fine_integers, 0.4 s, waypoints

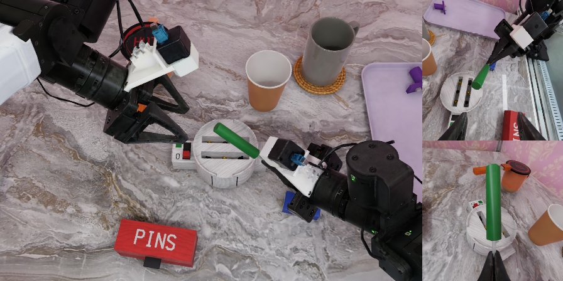R 254 -75 123, 57 70 -42, 82 -52 25, 3. L 276 61 221, -16 -77 -62, -96 -2 27, 55. Camera -5 1 723, 45 2 -89, 1 -100 -2
25443,-7504,12301,-20076,-13255,-14643,329,27620,6119,22135,17389,-14958,5434,5491

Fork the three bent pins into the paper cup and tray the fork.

25477,-5219,14662,-18644,-13988,-15621,0,27702,6056,22179,17465,-15011,5466,5542
